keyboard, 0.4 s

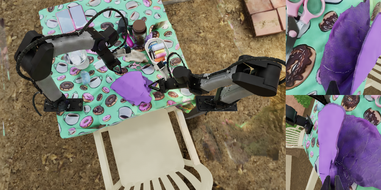R 38 808 242, -90 44 1, 39 78 48, 8. L -122 816 322, 45 80 -40, 44 -58 -69, 0. Camera 879, 0 97 24, 100 0 0

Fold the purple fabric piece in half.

R> d4 f9 w5 k1 x8 L> a5 r12 w4
